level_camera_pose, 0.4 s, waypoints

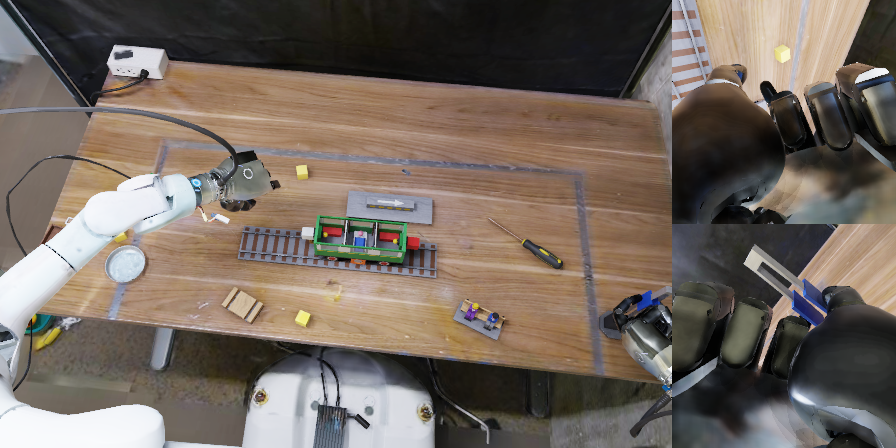R 595 985 313, 38 42 82, 91 -3 -41, 19, tips 37 -143 241, 38 -170 241, 32 -137 144, 51 -142 133, 63 -144 118. L -161 976 536, -5 95 31, 70 -19 69, 19, tips -40 151 233, -40 178 232, -17 148 143, 1 156 132, 19 161 122. Camera 1135, 0 90 44, 100 0 0
R649746328538542582591497459019t500500500i500500500m500500500r500500500l500500500 L460744384495595531570481569019t500500500i500500500m500500500r500500500l500500500

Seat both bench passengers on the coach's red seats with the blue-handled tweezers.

R643740326541538583590496457015t500499499 L460744384495595531570481569022t500501500i500499500
